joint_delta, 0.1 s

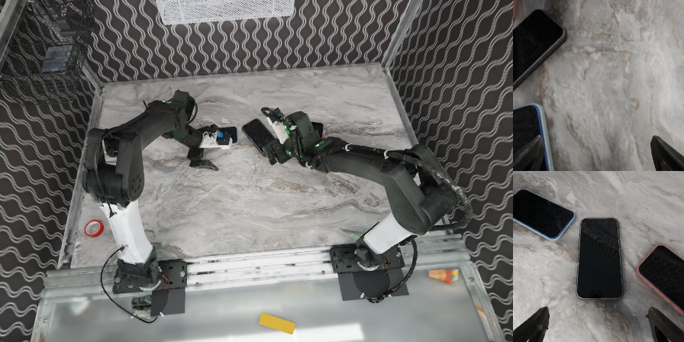R joints 32 91 48 -2 2 1, 357 -88 84, 62 35 -70, 49 -87 0, 92. L joints -16 115 81 -51 37 89, 344 100 60, -10 -59 -80, -96 26 -7, 92. Camera -127 4 848, 46 -2 -89, -8 -100 -2

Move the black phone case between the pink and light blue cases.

done
